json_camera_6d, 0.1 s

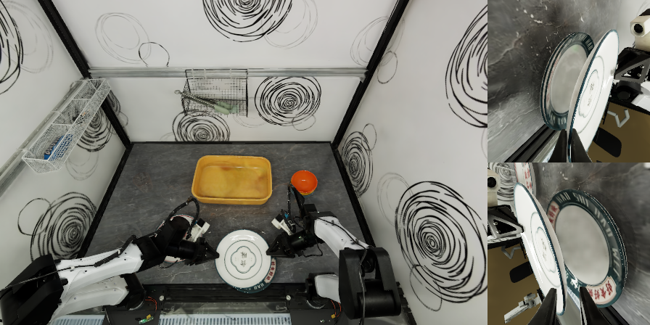R 99 318 777, -80 49 33, 57 46 68, 26. L -100 326 768, 83 37 43, 56 -55 -62, 3. Camera 883, 1 -65 -76
{"right": {"position": [0.099, 0.318, 0.777], "rotation": [-0.181, -0.736, 0.653, 0.568, 0.463, 0.680], "gripper": 0.026}, "left": {"position": [-0.100, 0.326, 0.768], "rotation": [-0.005, -0.751, 0.660, 0.563, -0.548, -0.619], "gripper": 0.003}}

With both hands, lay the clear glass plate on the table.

{"right": {"position": [0.089, 0.316, 0.781], "rotation": [-0.177, -0.752, 0.635, 0.555, 0.456, 0.696], "gripper": 0.026}, "left": {"position": [-0.100, 0.326, 0.768], "rotation": [-0.004, -0.751, 0.660, 0.564, -0.547, -0.619], "gripper": 0.000}}
